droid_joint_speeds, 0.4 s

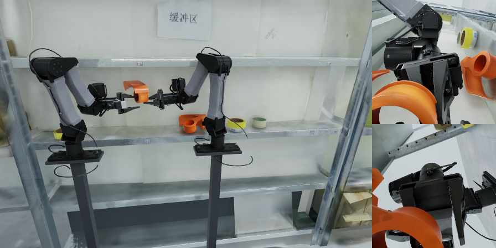R joints 34 89 33 48 -60 102, 209 16 193, -8 100 -6, -33 -8 -94, 15. L joints -26 76 14 67 62 78, 185 59 194, 4 -100 2, -15 -2 -99, 46. Camera -841 -55 435, 94 -12 -33, -13 -99 0

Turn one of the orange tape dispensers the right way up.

[0.00, 0.00, 0.00, 0.00, 0.00, 0.00, 1.00, -0.01, -0.01, -0.01, -0.01, -0.01, 0.00, 0.50]
